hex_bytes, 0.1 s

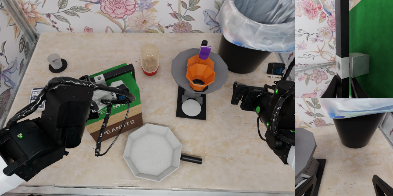R 313 553 360, 3 45 89, 99 10 -8, 95. L -166 440 306, -4 39 92, 15 91 -38, 24. Camera 710, -2 86 51, 100 2 0

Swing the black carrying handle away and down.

800800800800800800000800800800800800800D2E
